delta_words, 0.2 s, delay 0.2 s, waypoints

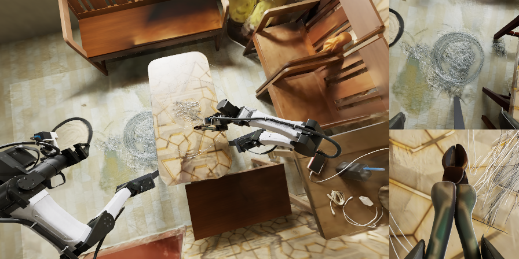R 107 791 130, -55 82 -16, -14 10 98, 55. L -500 565 -12, -17 89 43, 92 -1 38, 92. Camera 886, 0 99 14, 100 0 0

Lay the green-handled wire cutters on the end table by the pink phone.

R right 15 down 2 away 91 cw 20 tipright 3 close 42 L right 0
